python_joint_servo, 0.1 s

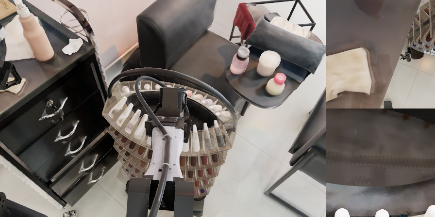R joints 16 98 63 -26 6 7, 403 -132 776, 51 5 -86, 13 -99 2, 23. L joints 13 78 99 -85 5 11, 278 280 996, 45 1 -89, 2 -100 0, 92. Camera 6 -242 1522, 51 19 -84, 35 -94 0
right.servo_j([0.274, 1.712, 1.108, -0.446, 0.099, 0.120])
right.gripper.move(0.023)
left.servo_j([0.226, 1.369, 1.727, -1.475, 0.095, 0.190])
left.gripper.move(0.092)

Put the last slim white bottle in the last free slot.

right.servo_j([0.338, 1.590, 1.058, -0.492, 0.178, 0.207])
right.gripper.move(0.022)
